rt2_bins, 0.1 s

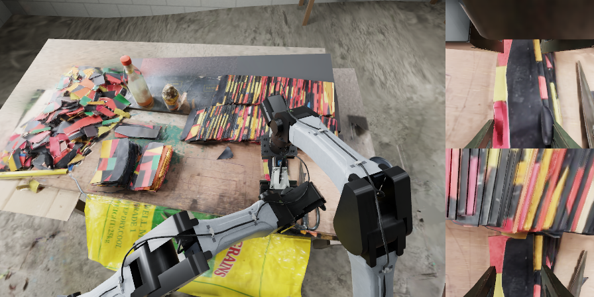R 464 -147 41, 19 -6 -98, 4 -100 7, 49. L 372 -148 24, 73 -6 -68, 1 -100 10, 57. Camera 100 0 700, 49 3 -87, 6 -100 0

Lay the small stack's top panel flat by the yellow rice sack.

0 128 128 126 128 128 128 122 128 128 128 127 128 128 109
